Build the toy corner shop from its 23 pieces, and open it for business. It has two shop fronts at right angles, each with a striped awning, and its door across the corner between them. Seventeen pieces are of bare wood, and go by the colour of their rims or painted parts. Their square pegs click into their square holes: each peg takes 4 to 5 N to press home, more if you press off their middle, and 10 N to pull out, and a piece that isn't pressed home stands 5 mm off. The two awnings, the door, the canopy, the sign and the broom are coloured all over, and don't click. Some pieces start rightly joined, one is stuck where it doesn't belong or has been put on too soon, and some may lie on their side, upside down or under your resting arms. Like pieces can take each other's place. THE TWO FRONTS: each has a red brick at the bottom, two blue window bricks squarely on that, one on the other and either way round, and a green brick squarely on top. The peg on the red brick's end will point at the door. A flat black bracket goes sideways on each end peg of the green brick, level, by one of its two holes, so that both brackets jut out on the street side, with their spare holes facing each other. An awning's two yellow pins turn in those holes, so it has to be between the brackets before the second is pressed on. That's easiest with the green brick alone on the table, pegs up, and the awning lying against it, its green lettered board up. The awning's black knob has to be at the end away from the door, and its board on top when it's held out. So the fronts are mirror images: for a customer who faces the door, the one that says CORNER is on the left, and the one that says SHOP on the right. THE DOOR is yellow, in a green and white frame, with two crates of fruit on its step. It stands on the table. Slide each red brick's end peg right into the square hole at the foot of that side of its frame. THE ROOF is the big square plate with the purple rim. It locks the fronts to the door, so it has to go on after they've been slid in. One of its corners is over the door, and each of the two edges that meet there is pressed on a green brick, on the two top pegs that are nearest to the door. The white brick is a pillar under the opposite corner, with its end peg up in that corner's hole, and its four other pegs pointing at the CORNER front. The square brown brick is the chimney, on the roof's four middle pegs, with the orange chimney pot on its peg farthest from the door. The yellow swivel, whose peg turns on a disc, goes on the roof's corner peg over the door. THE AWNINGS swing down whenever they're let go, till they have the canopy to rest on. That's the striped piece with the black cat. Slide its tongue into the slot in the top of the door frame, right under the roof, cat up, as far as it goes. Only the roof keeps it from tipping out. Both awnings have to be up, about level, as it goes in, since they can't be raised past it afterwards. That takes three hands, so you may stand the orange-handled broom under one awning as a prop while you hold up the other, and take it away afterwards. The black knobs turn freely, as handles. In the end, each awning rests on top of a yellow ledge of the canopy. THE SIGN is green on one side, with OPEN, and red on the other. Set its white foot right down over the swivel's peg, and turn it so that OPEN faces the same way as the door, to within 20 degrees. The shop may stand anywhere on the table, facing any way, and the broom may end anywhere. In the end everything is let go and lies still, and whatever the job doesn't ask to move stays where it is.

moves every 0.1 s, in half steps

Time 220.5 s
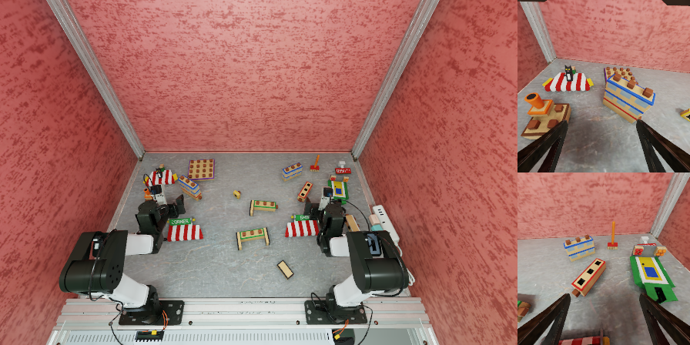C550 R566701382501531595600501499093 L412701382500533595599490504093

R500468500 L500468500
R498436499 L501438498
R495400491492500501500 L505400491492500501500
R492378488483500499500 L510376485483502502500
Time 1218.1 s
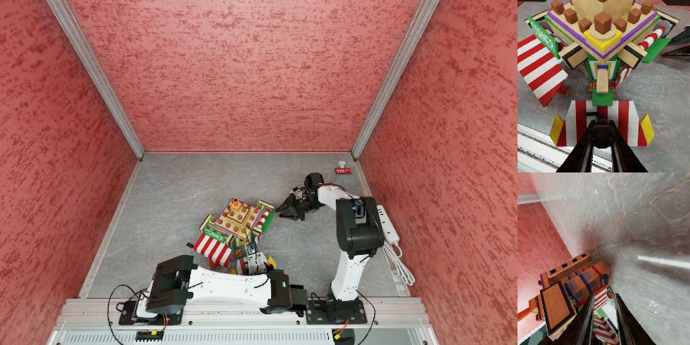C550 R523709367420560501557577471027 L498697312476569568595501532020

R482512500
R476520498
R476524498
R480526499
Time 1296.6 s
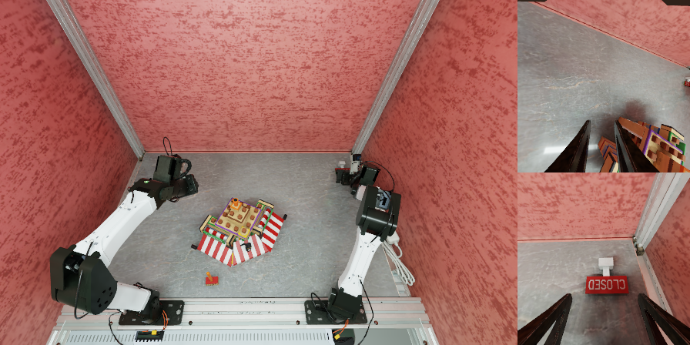C550 R610713430497547588600501502089 L441677378517577562594469513032

L492502501
L492502501
L492502501
L492502501
L492502501
R502514510 L492502501
R503526518 L492502501
R503528518 L493502499
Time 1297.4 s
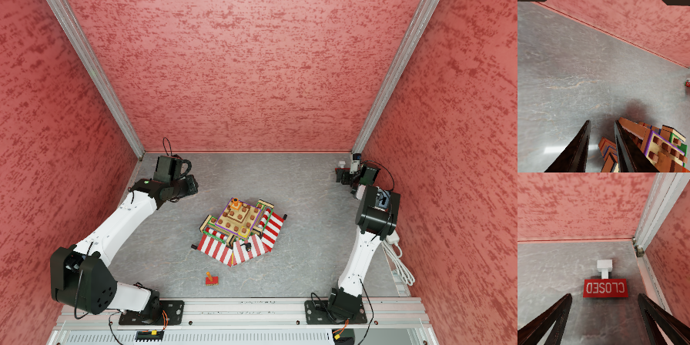C550 R610714432497547588600501502089 L441677378516577562594469514032

R500530516497498500500 L494500501
R499522517 L497498500
R499512517 L497496500
R494512513 L497496500
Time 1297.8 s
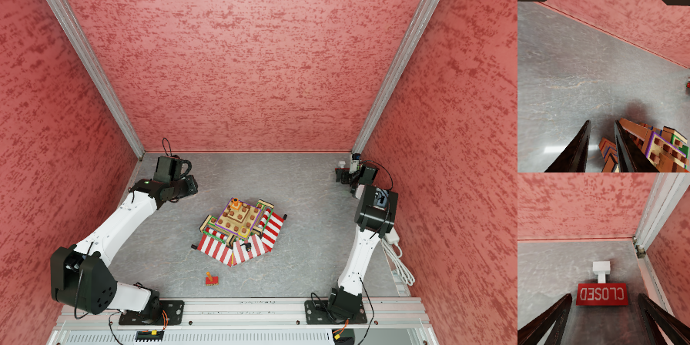C550 R612716434497546589600501503089 L440677378515577562594469515032

R491518511 L497496500
R488520514 L500496500
R487524513
R488524511 L498496499
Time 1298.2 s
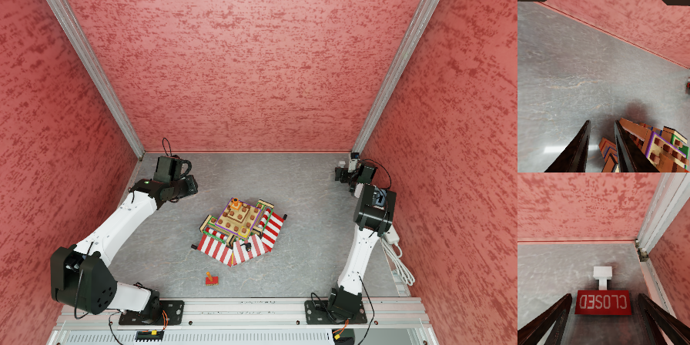C550 R611717437497546589600500504089 L440677378515577562594469515032

R490524509 L497496500
R493522505493500502500 L497496500
R496518499493502502500 L498496499
R497516497493502502500
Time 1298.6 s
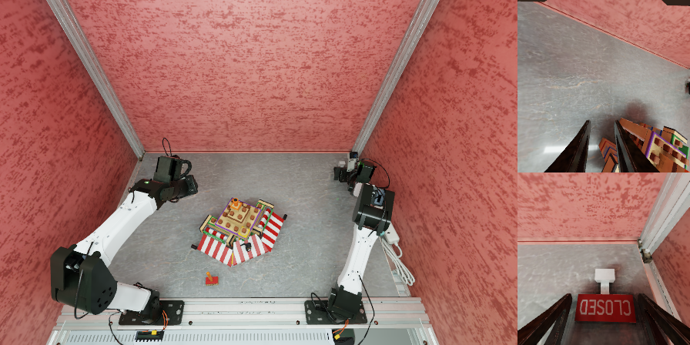C550 R610718438496546589600500504089 L440677378515577562594469515032

R498516496 L500496500
R497516497
R498516496 L498496499
R498516496 L498496499
R498516496 L498496499
R498516496 L497496500
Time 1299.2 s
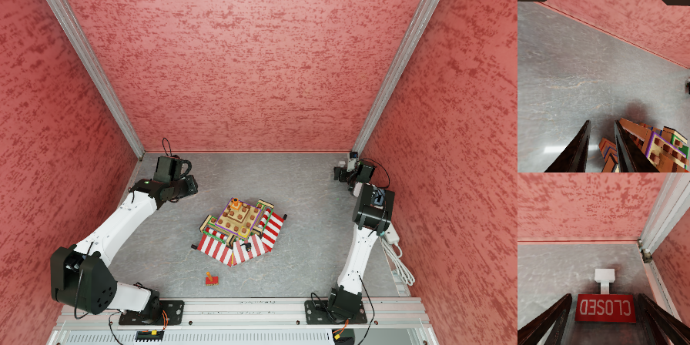C550 R610718438496546589600500504089 L440677378515577562594469515032

R498516496 L497496500
R497514497
R497512497 L500496500
R498508499
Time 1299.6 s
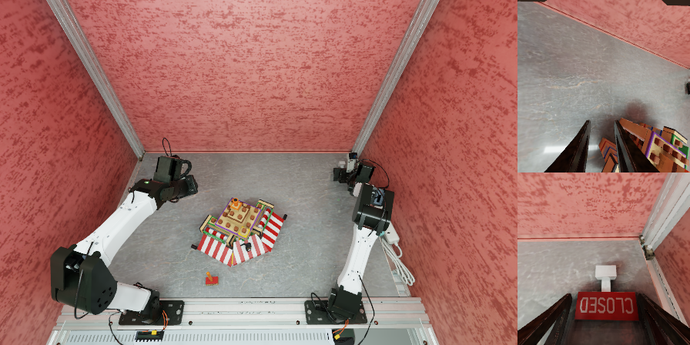C550 R610720438496548588600501504089 L440677378515577562594469515032

hold
hold
hold
R500502500500502500473
R500502500500502500473
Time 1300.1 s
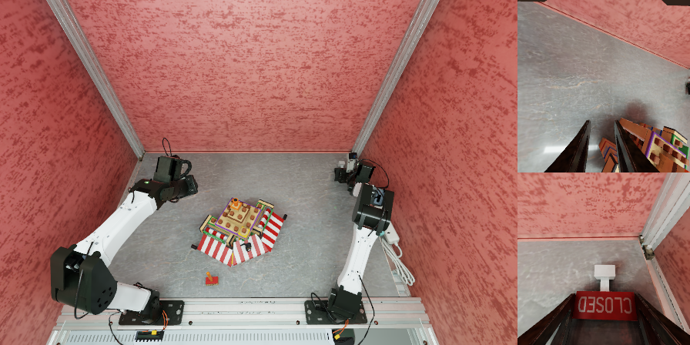C550 R610720438496548588600501504076 L440677378515577562594469515032

R500502500500500500485
R498502499500500500487
R500502500500500500487
R498502499500500500487
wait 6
R498492496
R496484492
R495476488
R493466484
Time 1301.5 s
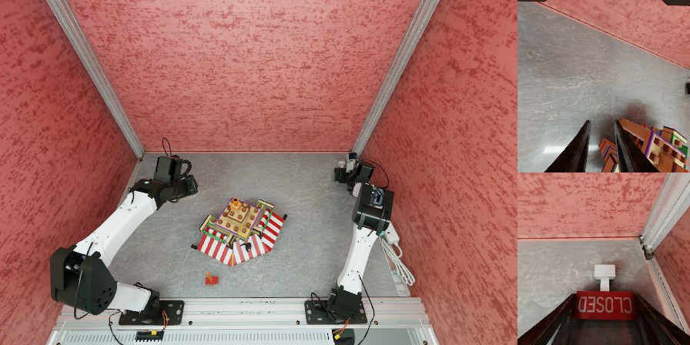C550 R610720438496548588600501504075 L440677378515577562594469515032

R488452474
R484438469
R481424466
R483410470
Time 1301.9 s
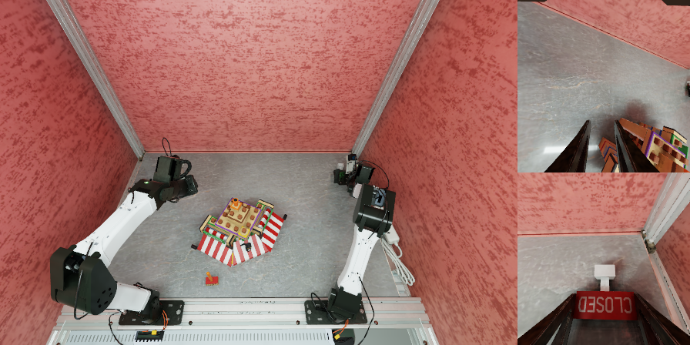C550 R607718433496551586600502504075 L440677378515577562594469515032

R483400473508500499490
R486400473510500498490
R483420473501502508490
R482440472493504518490
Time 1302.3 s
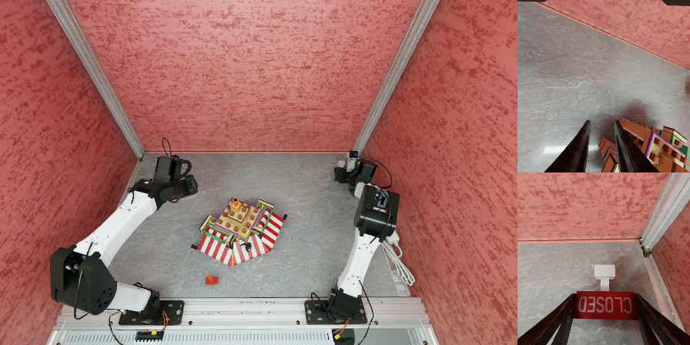C550 R605710430495551586600503504075 L440677378515577562594469515032

R476458467483508530490
R470468462476510538490
R465468455475510542490
R462462455476510545490
